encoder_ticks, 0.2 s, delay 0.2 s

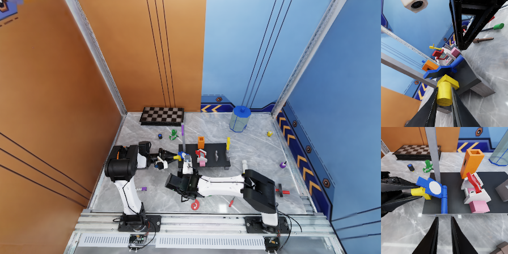R joints 75 114 77 -29 53 61, 245 75 104, 85 2 -53, 3 -100 0, 21. L joints 2 113 39 34 86 93, 320 153 86, 10 -99 -4, -61 -3 -79, 23. Camera -131 52 897, 64 1 -77, 1 -100 -1
2897,3341,2923,1723,2655,2738,21,2072,3338,2489,2430,3027,3107,23

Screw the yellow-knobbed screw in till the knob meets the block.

2897,3341,2923,1723,2655,2738,21,2070,3344,2487,2448,3034,3239,17
